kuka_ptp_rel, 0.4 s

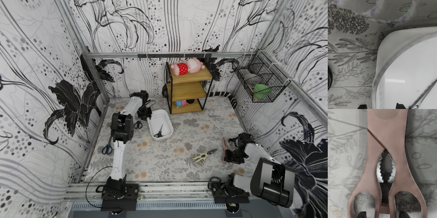R joints -22 72 29 -46 -6 -12, 160 -351 24, 7 9 -99, -17 -98 -10, 33. L joints -12 136 120 -70 12 -26, 459 178 73, 3 -19 -98, 24 -95 19, 26. Camera -128 62 893, 64 -1 -77, -1 -100 -1

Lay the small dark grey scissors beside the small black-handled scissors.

R: PTP_REL {A1 0.06, A2 -2.87, A3 10.63, A4 -13.08, A5 -0.04, A6 0.30}
R: GRIP(33.7)
L: PTP_REL {A1 -4.78, A2 -1.70, A3 0.78, A4 -4.46, A5 -2.93, A6 4.01}
L: GRIP(27.0)
